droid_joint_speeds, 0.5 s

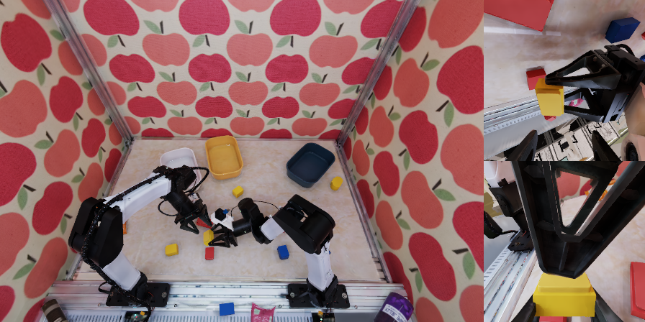R joints 45 113 38 47 -57 -6, 179 69 68, -25 93 -26, 94 16 -31, 47. L joints -24 97 69 -71 41 -33, 196 96 128, -39 -54 -75, 30 -84 45, 55. Camera -115 -41 894, 63 0 -78, 0 -100 1

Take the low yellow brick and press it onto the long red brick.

[0.00, 0.01, 0.00, 0.03, 0.00, 0.02, 0.61, 0.00, -0.01, -0.01, 0.01, 0.00, -0.01, 0.41]
